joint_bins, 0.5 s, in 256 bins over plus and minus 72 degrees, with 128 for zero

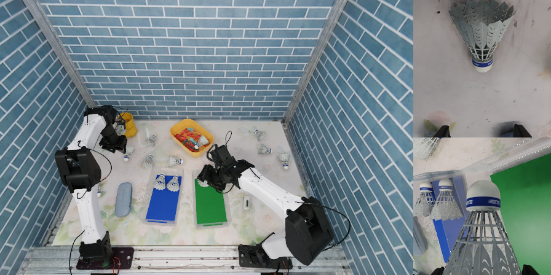R joints 34 81 58 -36 -16 55, 263 -71 134, 25 51 -83, -21 -80 -56, 61. L joints 6 129 122 -84 0 11, 432 348 110, 0 0 -100, -10 -100 0, 48. Camera -121 -67 881, 64 -1 -77, 0 -100 1

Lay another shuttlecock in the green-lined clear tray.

129 141 110 158 128 129 164 127 134 110 152 128 128 119
